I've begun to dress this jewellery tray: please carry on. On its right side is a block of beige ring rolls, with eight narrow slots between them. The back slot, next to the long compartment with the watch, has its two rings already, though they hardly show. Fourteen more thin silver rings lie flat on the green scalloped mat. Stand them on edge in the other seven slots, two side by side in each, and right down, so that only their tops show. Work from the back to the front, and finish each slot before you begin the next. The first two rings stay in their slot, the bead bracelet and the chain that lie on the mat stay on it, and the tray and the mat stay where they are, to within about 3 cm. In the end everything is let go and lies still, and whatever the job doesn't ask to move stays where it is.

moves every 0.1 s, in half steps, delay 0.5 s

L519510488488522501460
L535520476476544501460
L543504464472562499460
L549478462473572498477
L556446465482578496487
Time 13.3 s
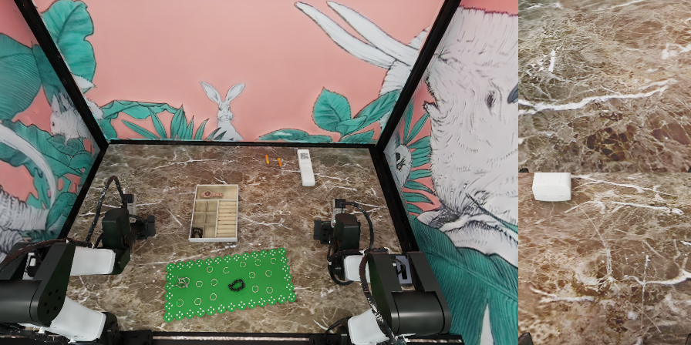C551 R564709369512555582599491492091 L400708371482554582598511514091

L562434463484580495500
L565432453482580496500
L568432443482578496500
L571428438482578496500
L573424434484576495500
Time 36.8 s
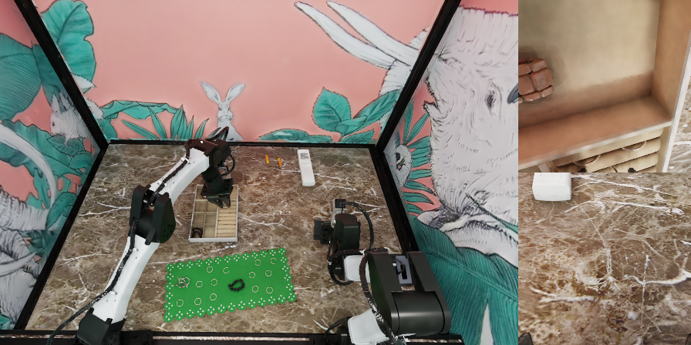C551 R564709369512556582599491492091 L473716384524595482597475496024

L492458496
L492458496
L490458497
L490458497
L493460498
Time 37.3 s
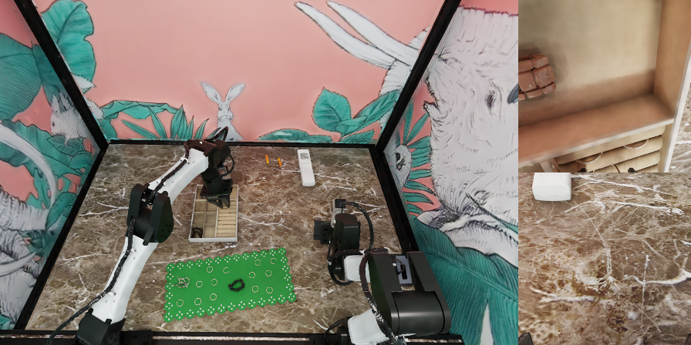C551 R564709369512556582599491492091 L472716384524596483597475496024

L497466500
L500480500
hold
L500508500
L500508500
L501508502
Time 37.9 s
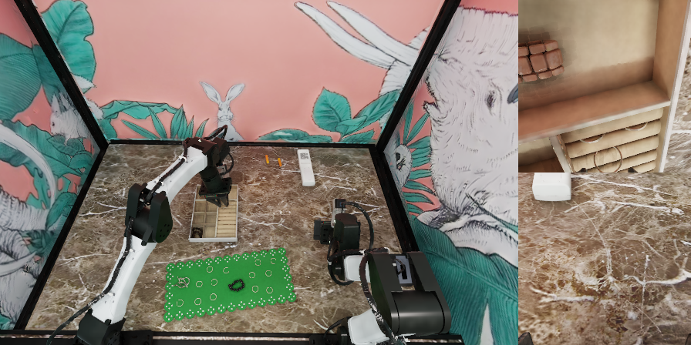C551 R564709369512556582599491492091 L471712384523596484597476496024

L501508502
L501508502
L501508502
L501508502
L501508502
L501508502
L506508491496502501483
L507508480494504502483
L508514471491504504492
L505520466488504504500
L504524469488504504500
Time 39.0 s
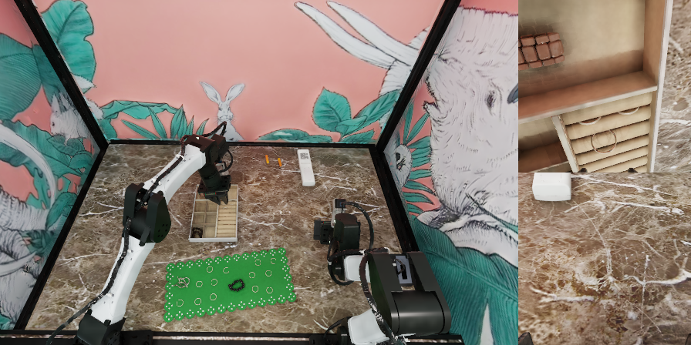C551 R564709369512556582599491492091 L471710384523596485597476495024

L503522475491502504500
L505516486494502502500
L504516492
L503514498
L503514500
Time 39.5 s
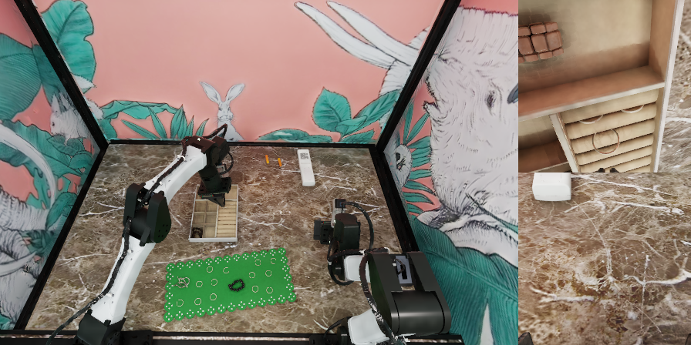C551 R564709369512556582599491492091 L471711382521596482597477495004

L504512502497500500500
L503510500
L502508499
L502508499497500500500
L502508496
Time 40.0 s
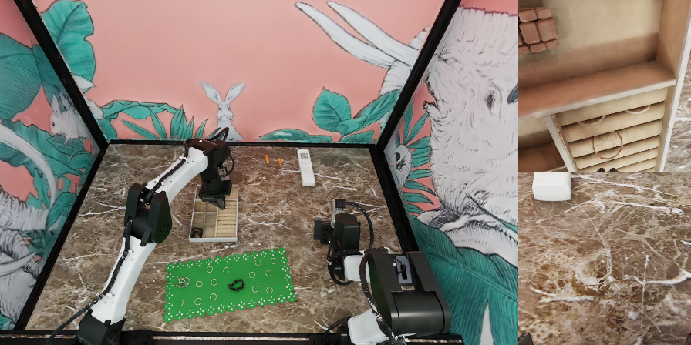C551 R564709369512556582599491492091 L471713381521596480597478495004

L502508493
L502508493
L502510493
L502508493
L502508493
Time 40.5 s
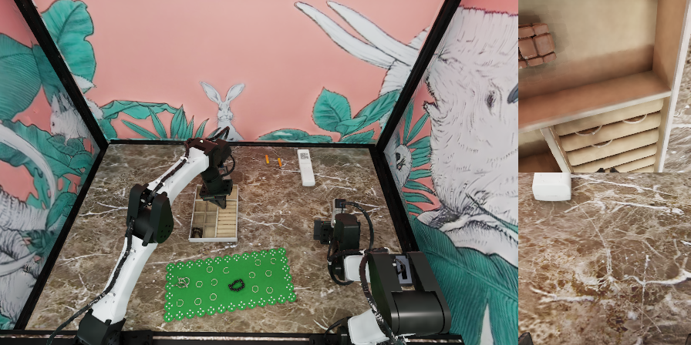C551 R564709369512556582599491492091 L472713382521596481597478495004

L501508494
L500506497
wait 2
L503496500
L503494500
L501494502
L501496502
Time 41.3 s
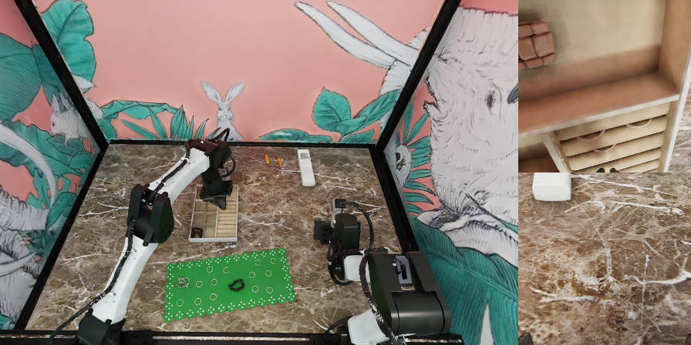C551 R564709369512556582599491492091 L471715381520596480598478495004

L501496502
L501496502
L500496503
L500484503504500499525
L501472502508500497525
L506464511517500499513
L509454521527502499500
L518442527542504503500
L527436525553506507500
L538436511564508509500
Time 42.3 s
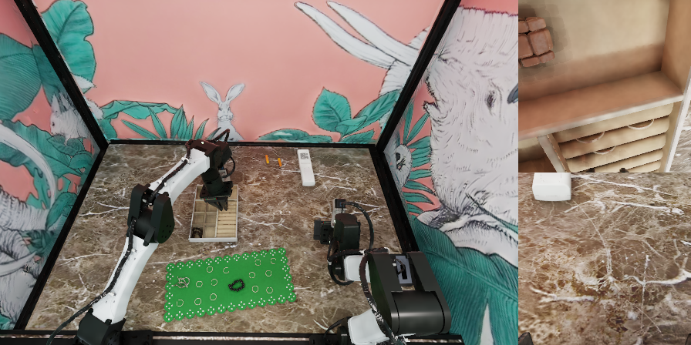C551 R564709369512556582599491492091 L472715381521596479597478496022

L548436506572508508500
L552436498578506506500
L556434500581504501500
L553436497582502495500
L554436494581500491500
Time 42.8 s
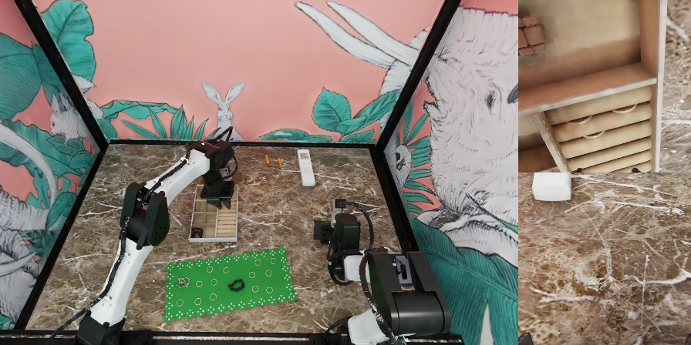C551 R564709369512556582599491492091 L473711380518598490598481489028

L554436494582496485500
L555434493580494479500
L556434490578492473500
L554430489577490469500
L553430487573486464500
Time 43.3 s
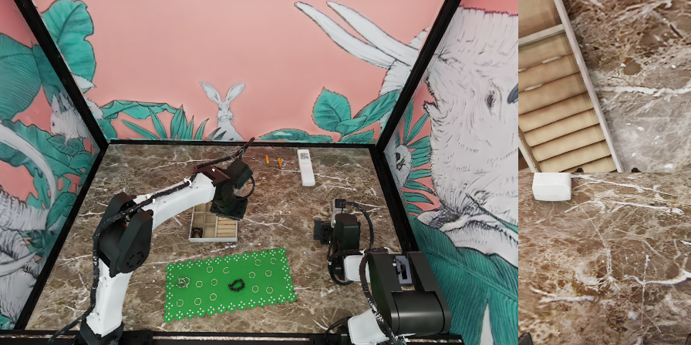C551 R564709369512556582599491492091 L482706369513597522596494473028

L553428484571486461500
L551430481566484457500
L547432476562482453500
L542440473555482453500
L538448471549482455500
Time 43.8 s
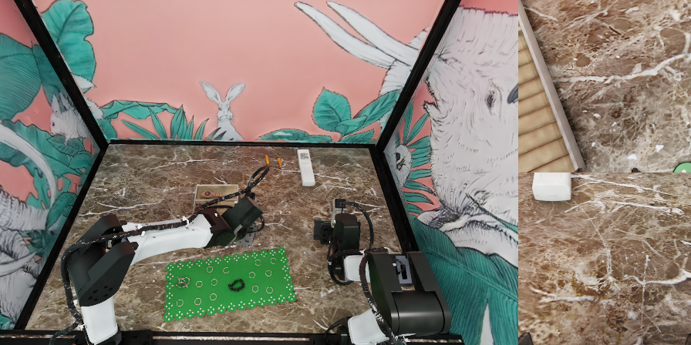C551 R564709369512556582599491492091 L491704357519582554594501465028

L531458479539484462500
L524478482531484469500
L512498489521486479500
L503510490516488485500
L499508496513490490500
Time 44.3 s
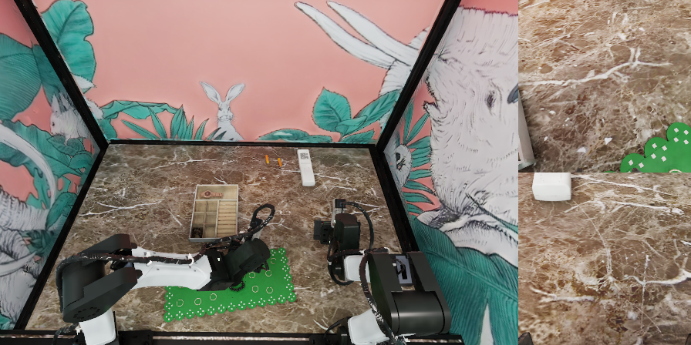C551 R564709369512556582599491492091 L500703345530560574593499463028

L497508500510492493500
L501512504509492496500
L506516508508492497500
L509514508508492497500
L512502509508492494500
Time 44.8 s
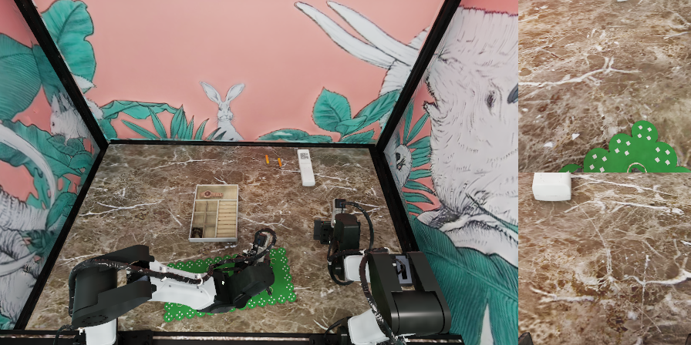C551 R564709369512556582599491492091 L505705339534549580593495463028

L513484510509492488500
L511476512509492488500
L508476511509492488500
L506478511509492488500
L504480509509492488500
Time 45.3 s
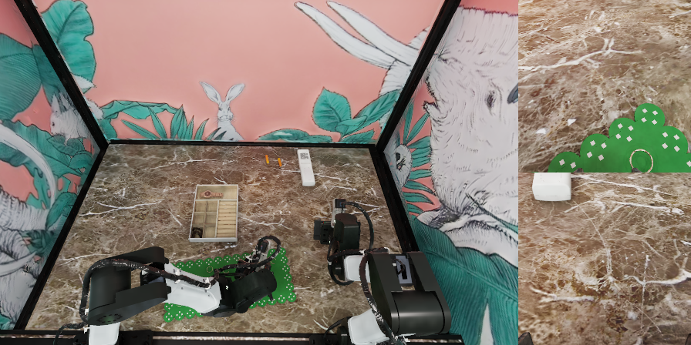C551 R564709369512556582599491492091 L505711338532551580593499463028

L503480510509492488500
L503484508507492490500
L502488506505494494500
L501494504503496498500
L501496502
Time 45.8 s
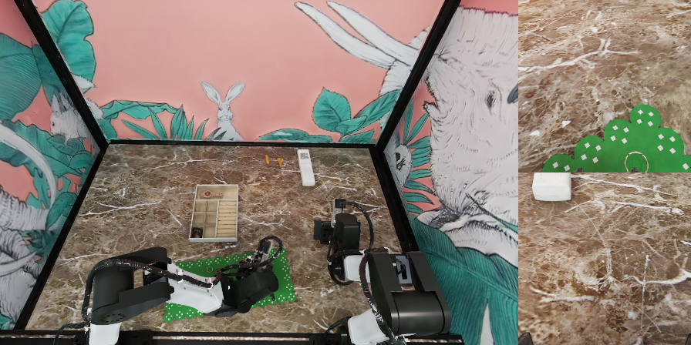C551 R564709369512556582599491492091 L506711338533550580593498463028

hold
hold
hold
hold
L479514486483500518500
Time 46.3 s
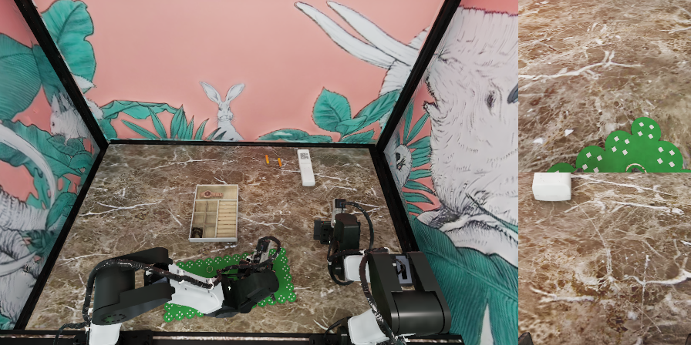C551 R564709369512556582599491492091 L507709339532546583594496466028

L457528473468500534500
L448510452456498541500
L446478436448498540500
L465450424450498530500
L471444416453498524500
L478460421460500520500
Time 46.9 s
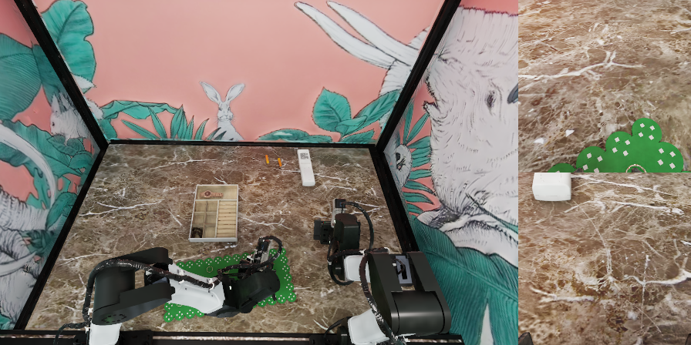C551 R564709369512556582599491492091 L506710339529549582595498467028

L478472431468500517500
L481478449478500511500
L487478463485500507500
L489482473490502503500
L493484480493502500500
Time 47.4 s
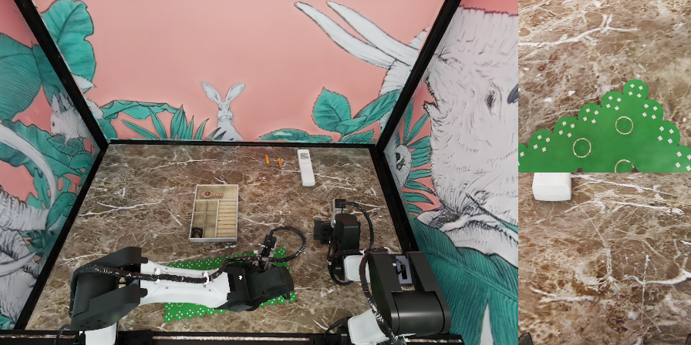C551 R564709369512556582599491492091 L506702329521570568595503468028

L490488487
L490488490
L488488491
L488488491
L488488491
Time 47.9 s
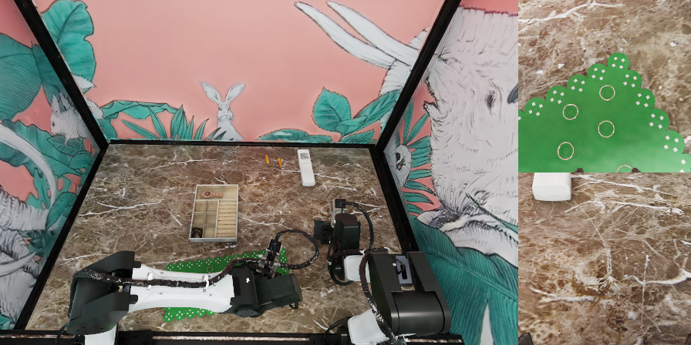C551 R564709369512556582599491492091 L507699322519576562594503467028

L490486493
L494486495
L496492498
hold
hold
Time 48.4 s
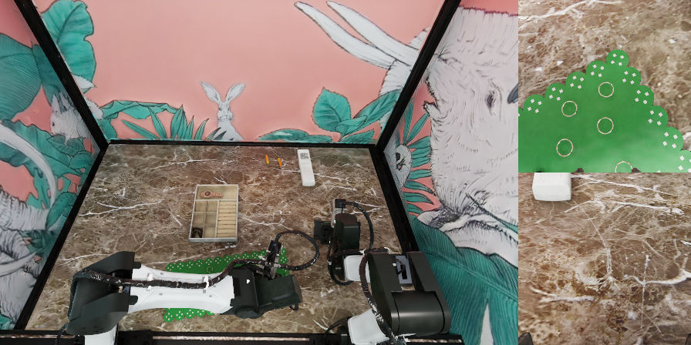C551 R564709369512556582599491492091 L507699321519577561594503467028

hold
hold
L529488515510514487500
L559476528522526473500
L560468545535538463500
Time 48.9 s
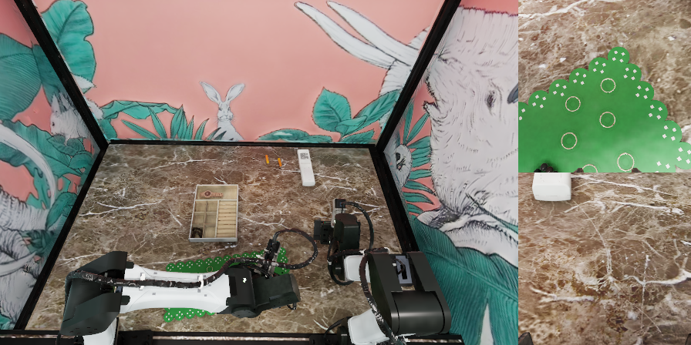C551 R564709369512556582599491492091 L506697320519578560594502466028

L551462557542544460500
L529458571548546458500
L521450574550546454500
L511462564548542458500
L507470552545538460500
L505490536536532468500
L502508526527524477500
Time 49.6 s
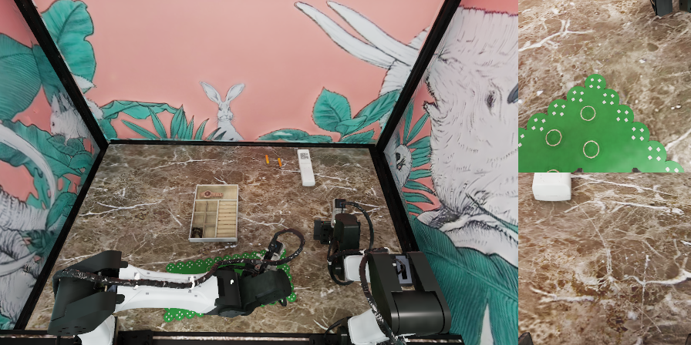C551 R564709369512556582599491492091 L511697325539567563587496451028

L501532514516516488500
L492552506507508500500
L502548503504506502500
L512540506502504503500
L518530507
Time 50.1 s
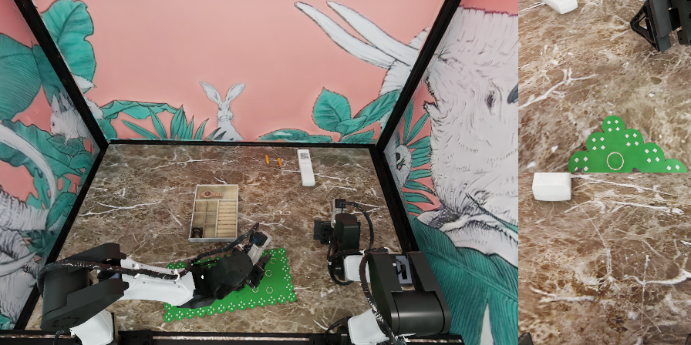C551 R564709369512556582599491492091 L507698337561546565575495434028

L522520509
L519506508504502495500
L516500508505502494500
L512496506505502494500
L512496506505502494500
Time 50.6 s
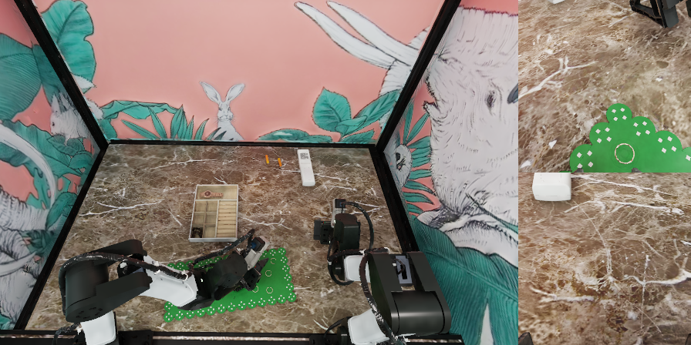C551 R564709369512556582599491492091 L506708337562547563572497431028

L512498506504502495500
L512498506504502495500
L511498504504502495500
L505496504
L502494503
L501496502
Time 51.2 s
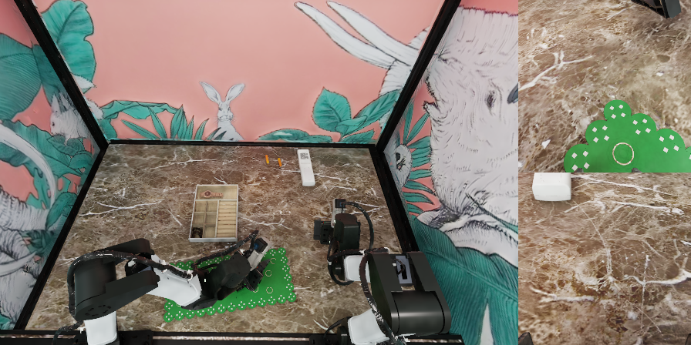C551 R564709369512556582599491492091 L507709338562548562572498431028

hold
L497504502
L497504502
L496504501
L497504500
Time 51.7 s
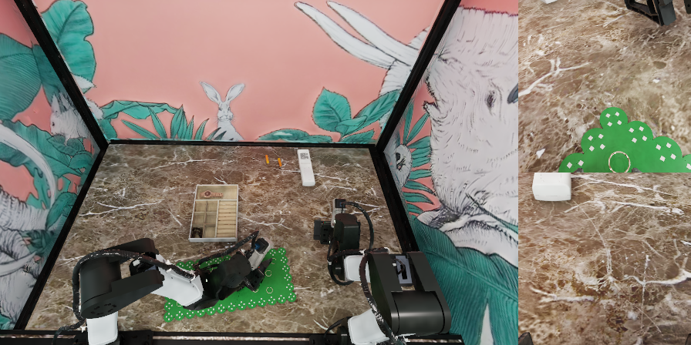C551 R564709369512556582599491492091 L509709338564545563571497430028

L497504500
L497504500
L497504500
L499504498
L504510499
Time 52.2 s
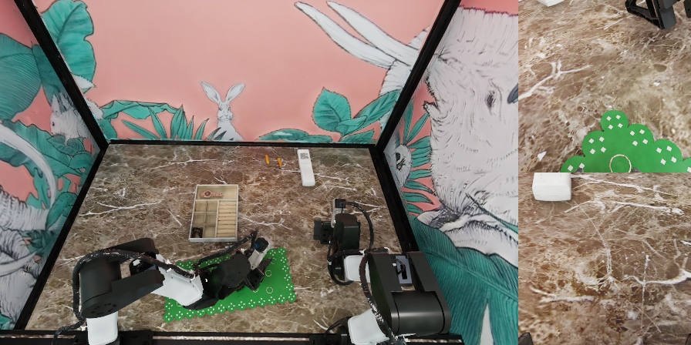C551 R564709369512556582599491492091 L509709338564545563571497430028

L511518502498500504500
L518524501
L525520503500502503500
L524520502
L523520500500502503500
L522518499
L519514498498502501500
L516512498
L513510497498502501500
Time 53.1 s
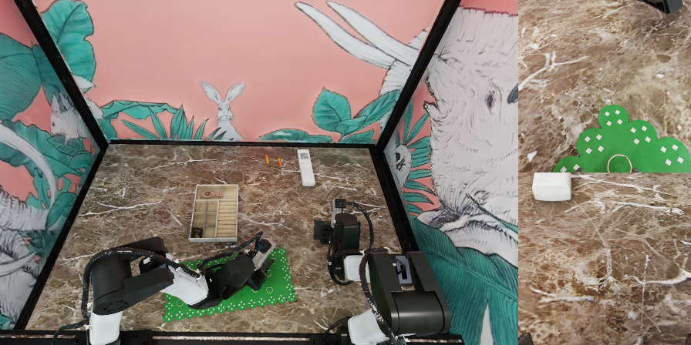C551 R564709369512556582599491492091 L510713339562547562571498430028

L510510497
L508508497
L508506497
L508504494
L508502494
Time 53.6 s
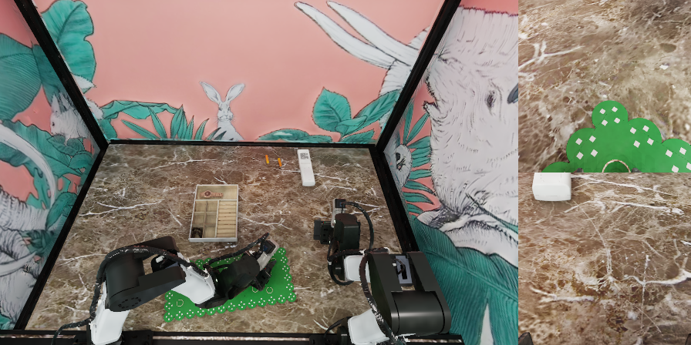C551 R564709369512556582599491492091 L512718340561549562571499430028

L505502494
L504504495
L504504495
L505504496
L503502498
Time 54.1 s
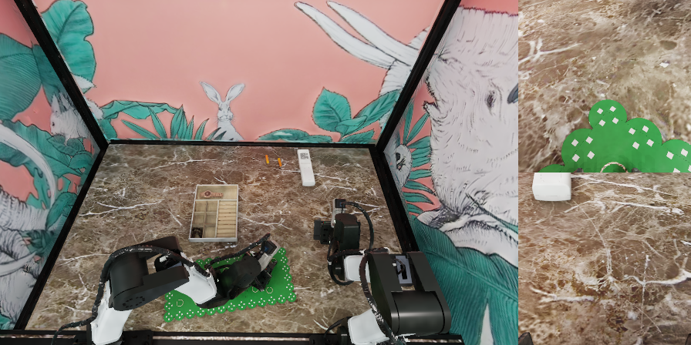C551 R564709369512556582599491492091 L513719340561550562571499430028

L500502497
L500502497
L499504498
L500502497
L500502497
L499502498
L499502498
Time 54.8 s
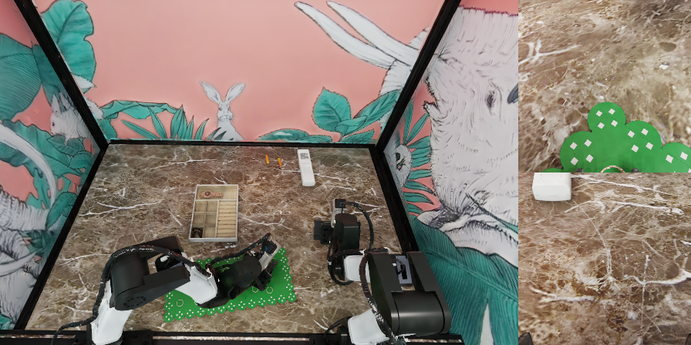C551 R564709369512556582599491492091 L513719340561549562571499430028

L499502498
hold
L499502498500500503485
L500502500500500503485
L500500500500500503492
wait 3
L498500501498500501506
L498486501
L497472500
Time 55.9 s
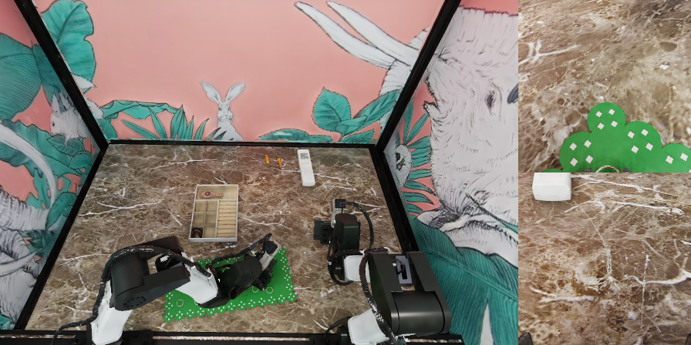C551 R564709369512556582599491492091 L514719340561550562571500430018

L495462504
L493452508
L490442523496498495500
L488434534495496494500
L480432550489492496500
L475432559484490499500
L466444558475490507500
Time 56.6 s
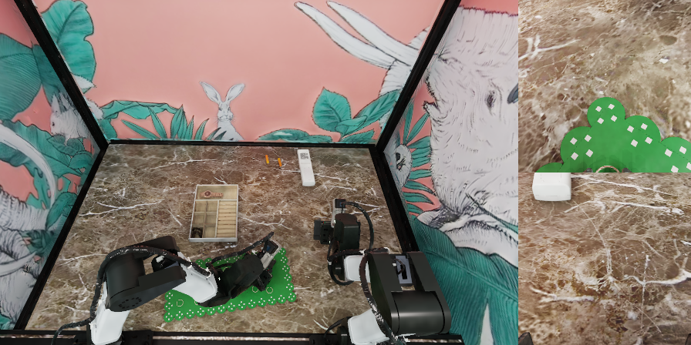C551 R564709369512556582599491492091 L513719340559553560571501429018

L457458553468490511500
L450472546459488516500
L443484538453488518500
L440486530451488518500
L439484526448486517500
